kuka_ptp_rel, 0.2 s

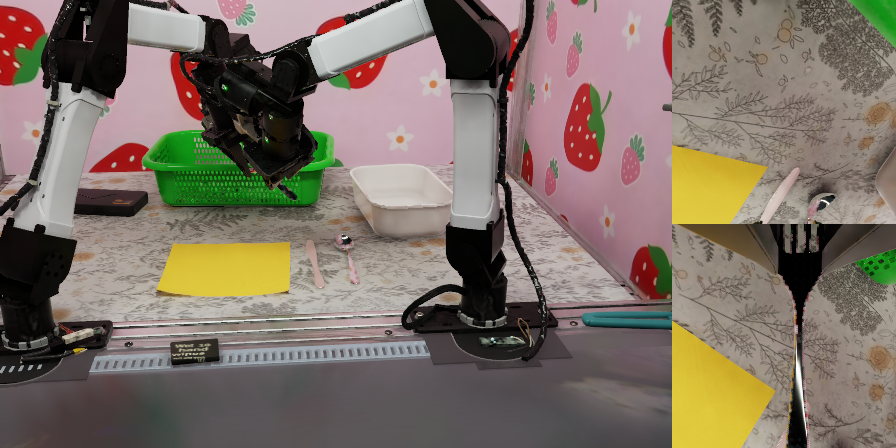R joints 59 93 70 -42 31 15, 265 -31 136, 62 4 -78, 48 -81 34, 34. L joints -34 119 107 -63 14 -63, 359 15 126, 8 -34 -94, 45 -83 34, 22. Camera -891 -11 514, 92 -9 -37, -10 -100 0

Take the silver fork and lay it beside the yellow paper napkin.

R: PTP_REL {A1 1.89, A2 -1.62, A3 2.97, A4 -6.90, A5 0.42, A6 5.78}
R: GRIP(33.8)
L: GRIP(0.0)
